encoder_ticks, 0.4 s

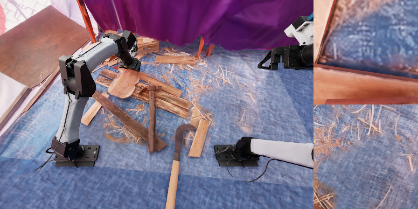R joints -12 76 98 -84 -6 -11, 275 -427 307, 47 1 -88, 0 -100 -1, 95. L joints -25 147 136 -64 0 -6, 506 155 42, 24 -11 -97, -33 -94 2, 78. Camera -34 1 616, 44 0 -90, 0 -100 0
1910,2917,3161,1094,1979,1927,95,1769,3716,3591,1319,2051,1982,78

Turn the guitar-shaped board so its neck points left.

1910,2917,3161,1094,1979,1927,95,1814,3666,3530,1330,1961,1606,37
